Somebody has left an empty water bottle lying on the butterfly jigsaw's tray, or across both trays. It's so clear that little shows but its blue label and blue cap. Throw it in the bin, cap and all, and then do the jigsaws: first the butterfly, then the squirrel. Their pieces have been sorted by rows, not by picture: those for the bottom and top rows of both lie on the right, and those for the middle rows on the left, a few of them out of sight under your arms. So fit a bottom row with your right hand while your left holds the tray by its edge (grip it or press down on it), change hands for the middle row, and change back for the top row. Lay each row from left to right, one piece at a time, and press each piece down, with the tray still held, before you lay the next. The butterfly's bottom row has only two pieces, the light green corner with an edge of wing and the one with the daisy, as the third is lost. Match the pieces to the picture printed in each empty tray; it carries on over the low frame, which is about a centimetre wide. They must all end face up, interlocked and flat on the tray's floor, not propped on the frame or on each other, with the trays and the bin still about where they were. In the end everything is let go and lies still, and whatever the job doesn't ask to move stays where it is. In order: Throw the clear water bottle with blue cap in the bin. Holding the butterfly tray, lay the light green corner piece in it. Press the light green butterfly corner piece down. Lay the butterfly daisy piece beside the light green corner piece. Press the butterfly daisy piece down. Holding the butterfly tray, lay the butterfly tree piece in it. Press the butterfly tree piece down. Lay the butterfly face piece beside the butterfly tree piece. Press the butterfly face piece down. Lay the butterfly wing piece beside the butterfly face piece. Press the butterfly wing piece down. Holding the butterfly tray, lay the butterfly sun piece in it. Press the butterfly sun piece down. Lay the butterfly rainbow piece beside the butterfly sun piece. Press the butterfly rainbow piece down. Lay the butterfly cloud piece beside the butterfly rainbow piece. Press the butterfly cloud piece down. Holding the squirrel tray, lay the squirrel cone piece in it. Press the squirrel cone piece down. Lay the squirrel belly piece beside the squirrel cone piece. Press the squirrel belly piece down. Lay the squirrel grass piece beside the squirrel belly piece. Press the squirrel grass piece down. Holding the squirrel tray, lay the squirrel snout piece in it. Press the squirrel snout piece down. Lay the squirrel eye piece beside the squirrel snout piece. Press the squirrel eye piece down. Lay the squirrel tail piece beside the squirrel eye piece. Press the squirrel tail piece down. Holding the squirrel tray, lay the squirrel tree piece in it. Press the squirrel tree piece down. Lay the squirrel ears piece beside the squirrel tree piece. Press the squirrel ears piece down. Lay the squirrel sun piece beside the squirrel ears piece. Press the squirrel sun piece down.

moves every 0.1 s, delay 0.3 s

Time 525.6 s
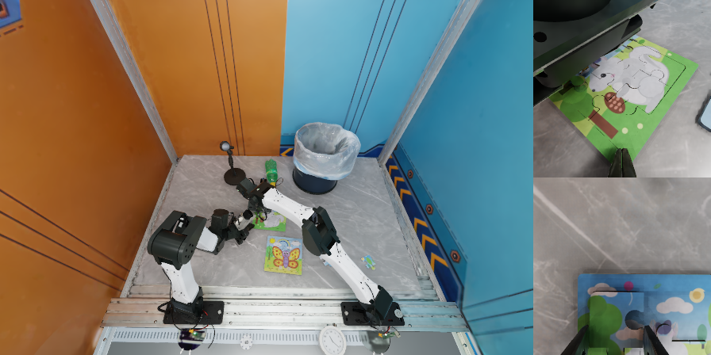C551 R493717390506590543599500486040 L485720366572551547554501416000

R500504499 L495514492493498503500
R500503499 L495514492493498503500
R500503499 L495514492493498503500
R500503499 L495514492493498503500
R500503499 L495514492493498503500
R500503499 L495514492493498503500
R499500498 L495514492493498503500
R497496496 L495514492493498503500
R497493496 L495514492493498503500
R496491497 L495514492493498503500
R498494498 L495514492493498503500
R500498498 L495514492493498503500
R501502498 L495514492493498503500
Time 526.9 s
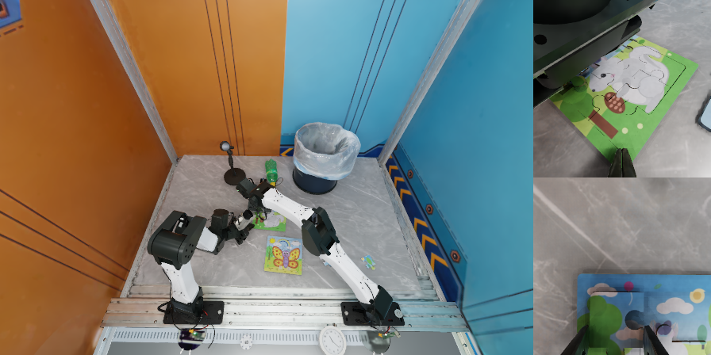C551 R493717390506590543599500486040 L485720366572551547554501416000

R501503498 L495514492493498503500
R500504498 L495514492493498503500
R499503498 L495514492493498503500
R498501499 L495514492493498503500
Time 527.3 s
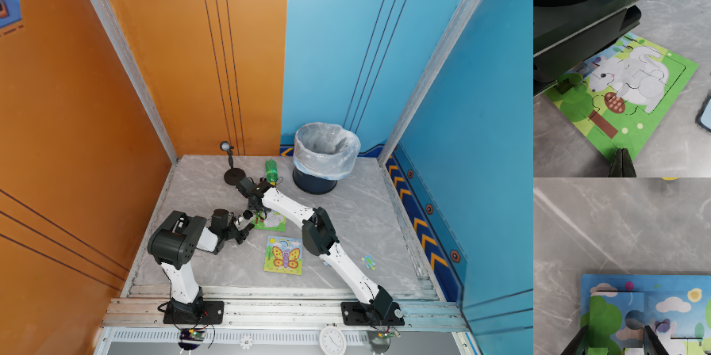C551 R493717390507590542599499486040 L485720366572551547554501416000

R498501499 L495514492493498503500
R498499500 L495514492493498503500
R498499500 L495514492493498503500
R498500499 L495514492493498503500
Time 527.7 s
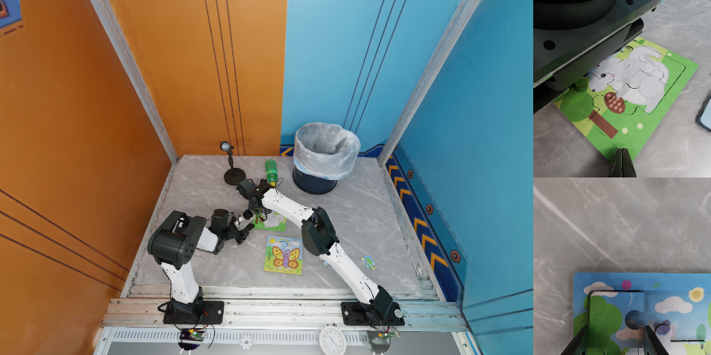C551 R494718390507591542599499486040 L485720366572551547554501416000

R498499500 L495514492493498503500
R498498500 L495514492493498503500
R498498500 L495514492493498503500
R498498500 L495514492493498503500
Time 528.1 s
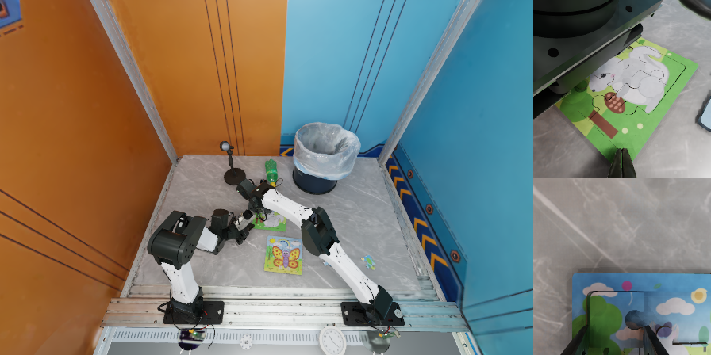C551 R494719390507591542599499486040 L485720366572551547554501416000

R498498500 L495514492493498503500
R498498500 L495514492493498503500
R497498500 L495514492493498503500
R497498500 L495514492493498503500
R497498500 L495514492493498503500
R497498500 L495514492493498503500
R498498500 L495514492493498503500
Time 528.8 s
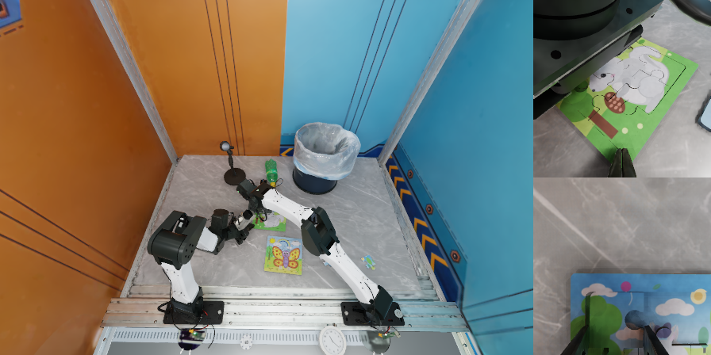C551 R494719390508590542599498486040 L485720366572551547554501416000

R498498500 L495514492493498503500
R498498500 L495514492493498503500
R498498500 L495514492493498503500
R498498500 L495514492493498503500
R499498500 L495514492493498503500
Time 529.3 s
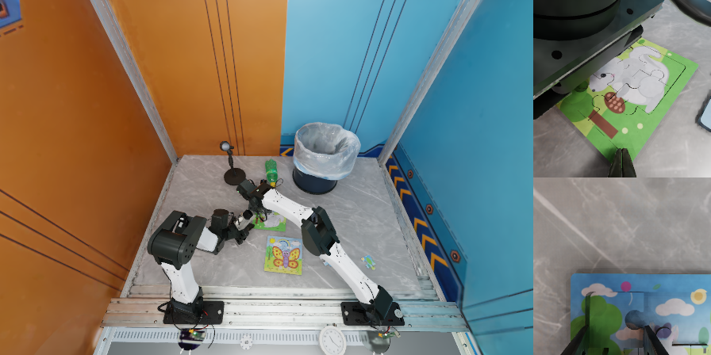C551 R494719390507590542599499486040 L485720366572551547554501416000

R496493499 L495514492493498503500
R494488498 L495514492493498503500
R495486498 L495514492493498503500
R497490498 L495514492493498503500
R504504493497500496500 L495514492493498503500
R505509493496500495500 L495514492493498503500
R505511493496500495500 L495514492493498503500
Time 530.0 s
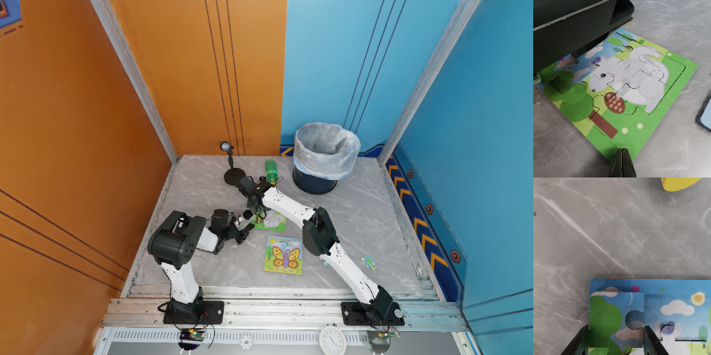C551 R491714392503589545599503486040 L485720366572551547554501416000

R505512494497500496500 L495514492493498503500
R506513493497500496500 L495514492493498503500
R506514494497500496500 L495514492493498503500
R504507496498500497500 L495514492493498503500
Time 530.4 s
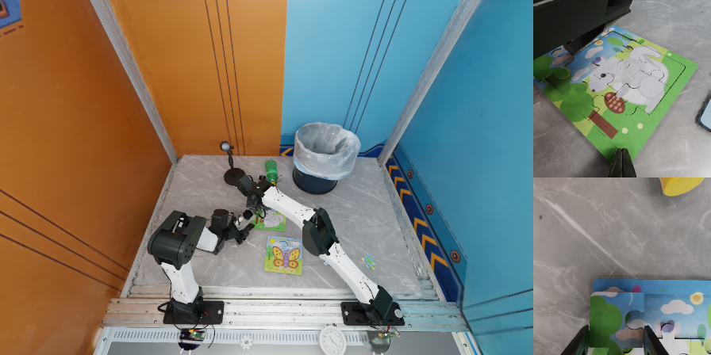C551 R491714392504589545599503486040 L485720366572551547554501416000

R502502498 L495514492493498503500
R503503498 L495514492493498503500
R503503498 L495514492493498503500
R503504498 L495514492493498503500
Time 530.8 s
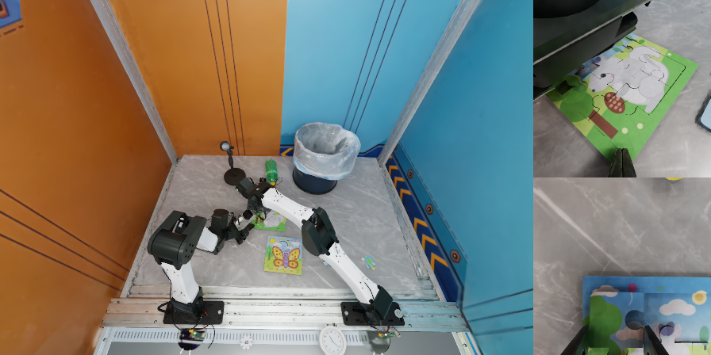C551 R492717391506590543599501486040 L485720366572551547554501416000

R504505497 L495514492493498503500
R504505497 L495514492493498503500
R505505497498501497500 L495514492493498503500
R504504497498501498500 L495514492493498503500
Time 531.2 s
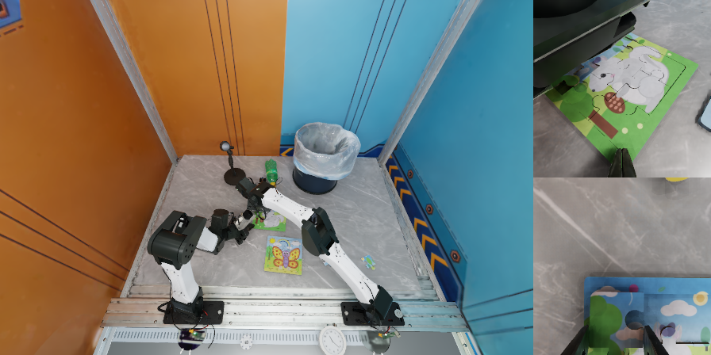C551 R492717391505590544599501486040 L485720366572551547554501416000

R504503497498500498500 L495514492493498503500
R504503497498500498500 L495514492493498503500
R504503497498500498500 L495514492493498503500
R504503497 L495514492493498503500
R503503498 L495514492493498503500
R501502499 L495514492493498503500
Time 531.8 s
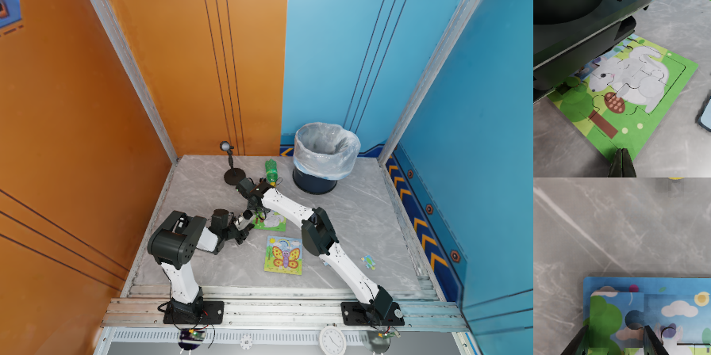C551 R492717391506590543599500486040 L485720366572551547554501416000

L495514492493498503500
L495514492493498503500
R500502500 L495514492493498503500
R500503500 L495514492493498503500
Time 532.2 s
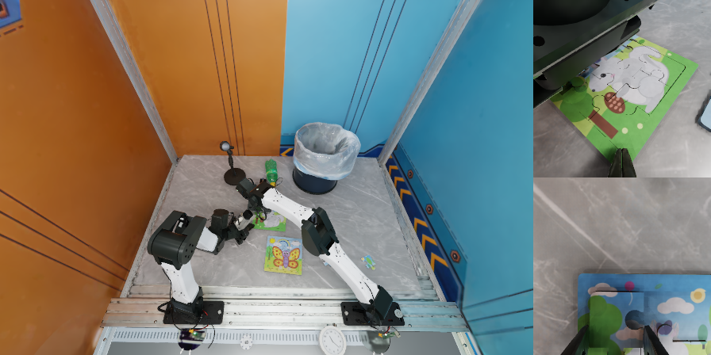C551 R493717390507590542599499486040 L485720366572551547554501416000

R500503500 L495514492493498503500
R500502500 L495514492493498503500
L495514492493498503500
L495514492493498503500
L495514492493498503500
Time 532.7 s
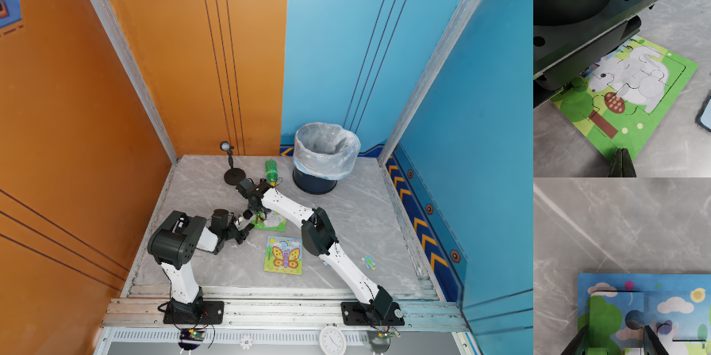C551 R493718390507591542599499486040 L485720366572551547554501416000

R500500500501500500514 L495514492493498503500
R500500500501500500506 L495514492493498503500
L495514492493498503500
R500498501 L495514492493498503500
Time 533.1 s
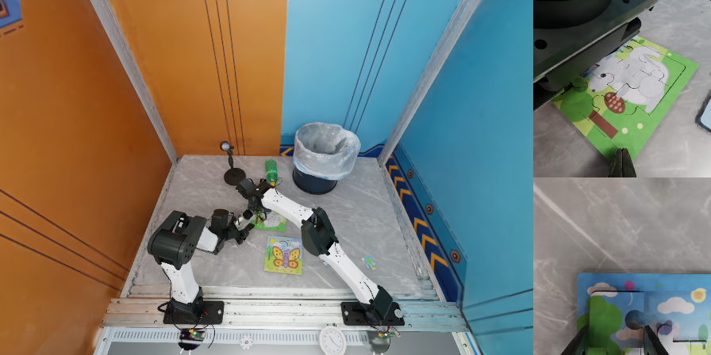C551 R493718390507591542599499486044 L485720366572551547554501416000

R500497501 L495514492493498503500
R501497501 L495514492493498503500
R501497501 L495514492493498503500
R501487500 L495514492493498503500
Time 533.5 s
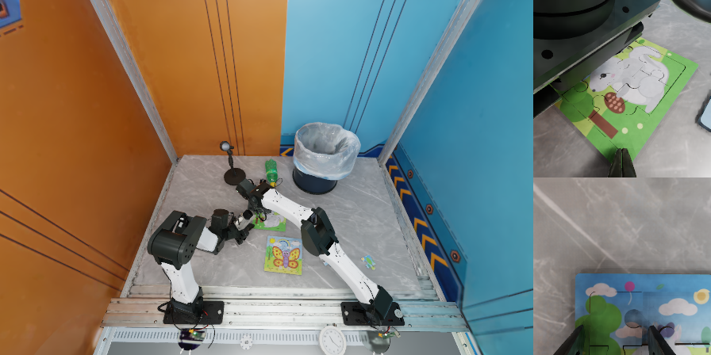C551 R493719390507591542599499486047 L485720366572551547554501416000

R501478500502500502500 L495514492493498503500
R501469500 L495514492493498503500
R500460501502501502500 L495514492493498503500
R498462506502493502500 L495514492493498503500
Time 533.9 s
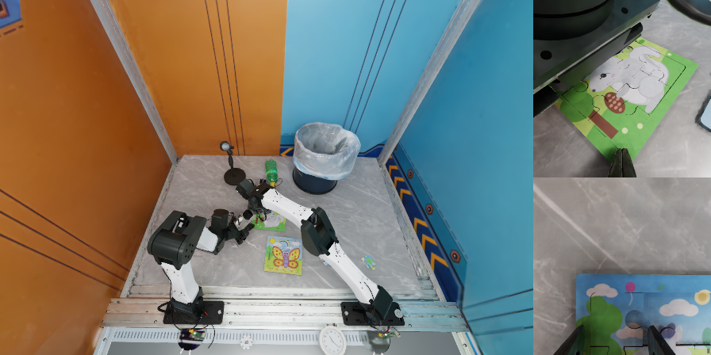C551 R493719390507591542599499486047 L485720366572551547554501416000

R497472510502485501500 L495514492493498503500
R502497507499478497500 L495514492493498503500
R500499512499474498500 L495514492493498503500
R496493514501480502500 L495514492493498503500
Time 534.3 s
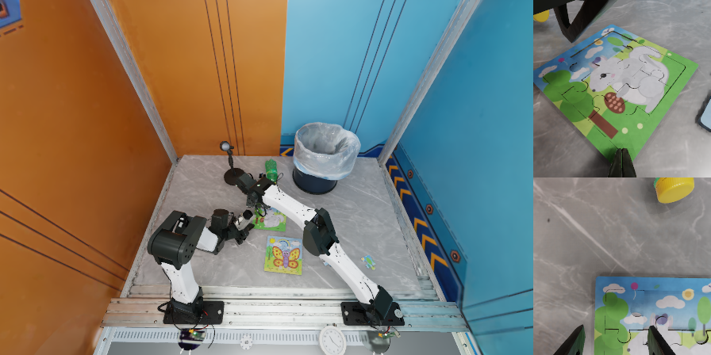C551 R492710391503589545600501491047 L485720366572551547554501416000

R491487513504487505500 L495514492493498503500
R490489508504492505495 L495514492493498503500
R491492504503495505495 L495514492493498503500
R491491505503497505494 L495514492493498503500
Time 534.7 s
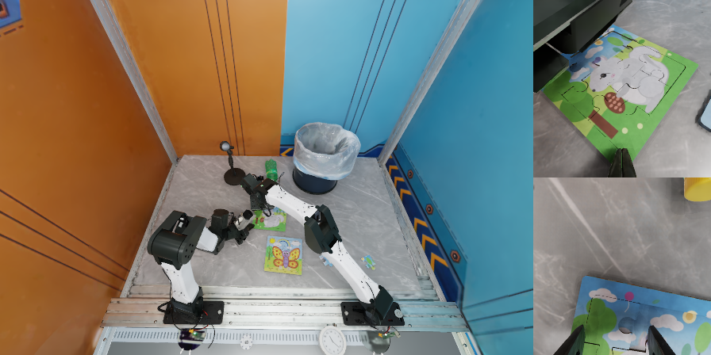C551 R494717393500591541600496509047 L485720366572551547554501416000

R492490504503497505494 L495514492493498503500
R492492504502498504494 L495514492493498503500
R494494502502498504494 L495514492493498503500
R495495502501498503494 L495514492493498503500
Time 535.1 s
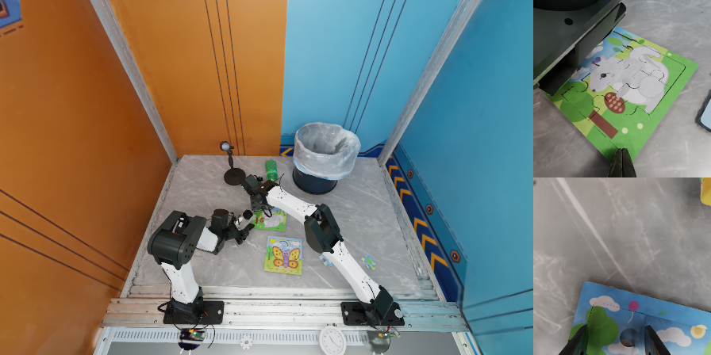C551 R493719393498591542599497511040 L485720366572551547554501416000

R496497501501498503494 L495514492493498503500
R496498502501498502494 L495514492493498503500
R497499501501499502494 L495514492493498503500
R498500501500499501494 L495514492493498503500
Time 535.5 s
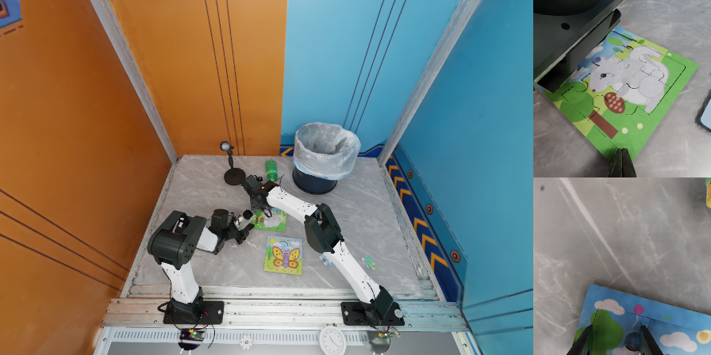C551 R493719393496590542599499512033 L485720366572551547554501416000

R499501501500499501494 L495514492493498503500
R500501501500499501494 L495514492493498503500
R500502501500499500494 L495514492493498503500
R501503500499499500494 L495514492493498503500
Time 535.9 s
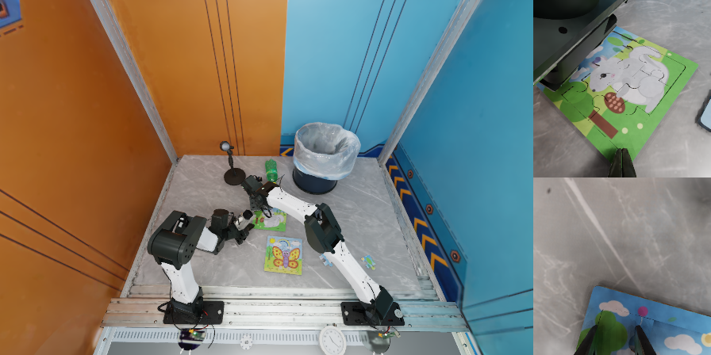C551 R492719393495590543599500512025 L485720366572551547554501416000

R501505499498499499494 L495514492493498503500
R501508498497499499494 L495514492493498503500
R502511498496499498494 L495514492493498503500
R502511498496499498494 L495514492493498503500
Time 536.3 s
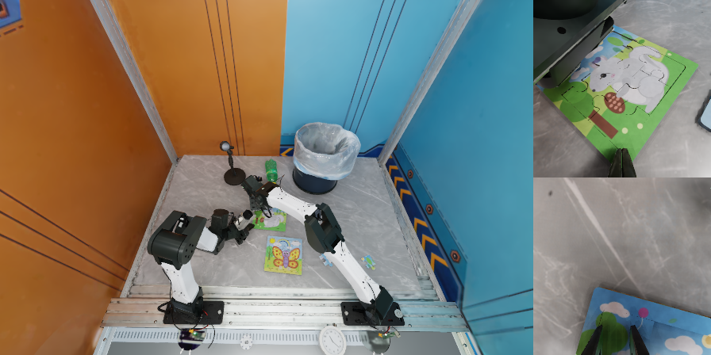C551 R492719394495590544599500512018 L485720366572551547554501416000

R502513497496499498495 L495514492493498503500
R503515496495499497495 L495514492493498503500
R503515496495499497495 L495514492493498503500
R503515496496499498495 L495514492493498503500
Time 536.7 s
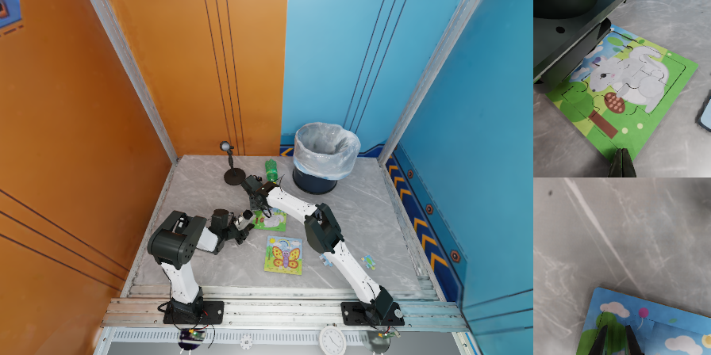C551 R492719394495590544599500512011 L485720366572551547554501416000

R504515495496499498495 L495514492493498503500
R504515495496499498500 L495514492493498503500
R504514495496499498500 L495514492493498503500
R504514495496499498500 L495514492493498503500
